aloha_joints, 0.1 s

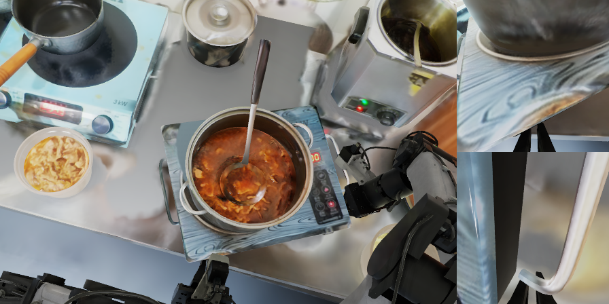R joints -20 118 82 -65 -11 -51, 325 -305 34, -11 26 -96, 50 -82 -28, 10. L joints -94 118 53 -42 -66 -101, 143 -36 27, 92 7 -38, 1 -99 -14, 8. Camera 11 6 872, 41 -4 -91, 21 -97 13
[-1.639, 2.068, 0.918, -0.727, -1.145, -1.769, 0.09, -0.344, 2.052, 1.434, -1.132, -0.196, -0.899, 0.10]

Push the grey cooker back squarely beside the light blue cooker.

[-1.590, 2.050, 0.883, -0.798, -1.197, -1.771, 0.10, -0.321, 2.023, 1.387, -1.187, -0.238, -0.884, 0.11]
